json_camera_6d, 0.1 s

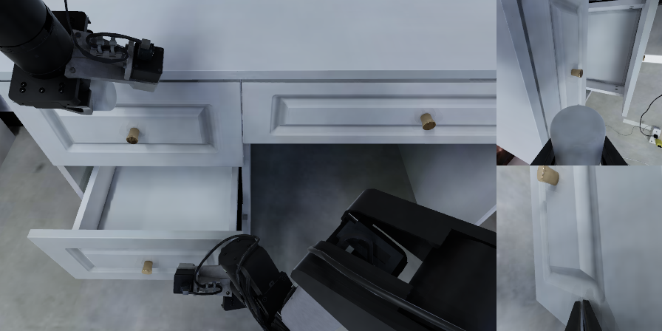R -45 175 649, -44 -11 89, 8 -99 -8, 4. L -205 -91 439, -2 25 97, -1 97 -25, 40. Camera 321, 0 -60 -80
{"right": {"position": [-0.045, 0.175, 0.649], "rotation": [-0.894, -0.033, -0.447, 0.077, -0.994, -0.080], "gripper": 0.004}, "left": {"position": [-0.205, -0.091, 0.439], "rotation": [1.000, 0.009, 0.015, -0.005, 0.969, -0.246], "gripper": 0.040}}

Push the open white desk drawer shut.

{"right": {"position": [-0.052, 0.112, 0.666], "rotation": [-0.860, 0.070, -0.506, 0.062, -0.969, -0.239], "gripper": 0.003}, "left": {"position": [-0.205, -0.091, 0.439], "rotation": [1.000, 0.010, 0.014, -0.006, 0.969, -0.247], "gripper": 0.000}}
